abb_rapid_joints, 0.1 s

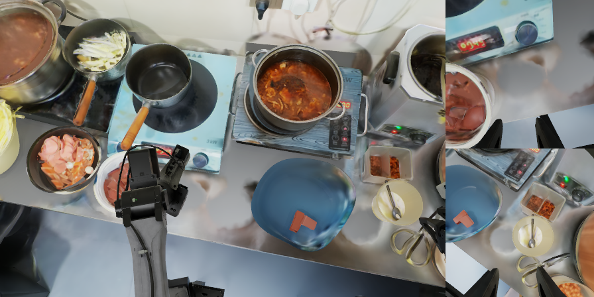R joints -31 76 81 -79 -30 -60, 266 -286 254, 47 31 -83, 55 -83 0, 44. L joints 20 70 62 -64 11 33, 247 292 166, 33 -6 -94, -26 -97 -2, 38. Camera 89 139 1018, 32 5 -95, 17 -99 0
T_ROB_R: MoveAbsJ [-31.0,75.6,81.1,-78.6,-29.9,-59.6], vmax, fine, tool0;
T_ROB_R: g_MoveTo 43.9;
T_ROB_L: MoveAbsJ [19.7,69.8,61.7,-64.1,10.7,33.4], vmax, fine, tool0;
T_ROB_L: g_MoveTo 37.7;

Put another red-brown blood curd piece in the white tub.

T_ROB_L: MoveAbsJ [13.0,66.4,60.2,-66.6,12.4,35.6], vmax, fine, tool0;
T_ROB_L: g_MoveTo 38.4;
